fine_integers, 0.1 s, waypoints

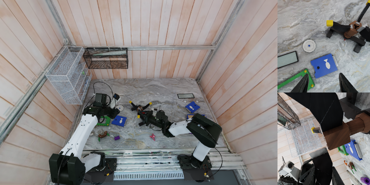R 297 44 125, 58 80 -19, -38 5 -92, 27. L 299 212 178, 49 -35 -79, -58 -81 0, 52. Camera -117 59 880, 63 -1 -78, -2 -100 0
29713,4400,12472,-15608,8228,-2055,2666,29869,21218,17839,26703,-8518,9025,5189

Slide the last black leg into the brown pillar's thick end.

29835,4191,12301,-15505,8346,-2066,1208,29859,21205,17775,26690,-8578,9057,5202
